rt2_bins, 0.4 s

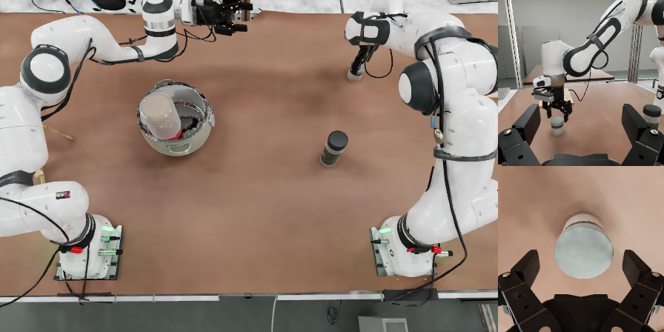R 667 -446 66, -2 -1 -100, 81 -59 -1, 88. L 640 -8 334, -19 -98 6, -98 19 -1, 88. Camera -223 -5 1148, 39 0 -92, 0 -100 0

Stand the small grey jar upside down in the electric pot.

0 127 128 121 128 128 128 0 128 128 128 128 128 128 0
